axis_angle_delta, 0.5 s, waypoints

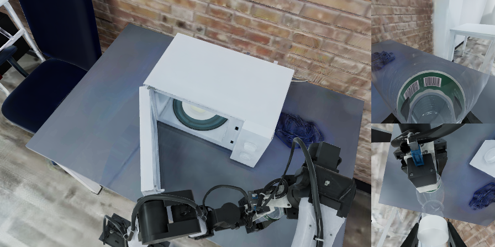R 264 -182 269, 15 -2 -99, 89 43 13, 33. L 269 -179 116, 59 -79 -14, -80 -60 0, 55. Camera 2 -6 971, 44 21 -87, 43 -90 0

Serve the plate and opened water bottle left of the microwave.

right position: 0.2 -0.1 1.1; rotation: 0.26 -0.91 0.33 2.5; gripper: 0.0
left position: -0.1 0.0 -0.2; rotation: 0.30 0.50 -0.81 0.6; gripper: 1.4
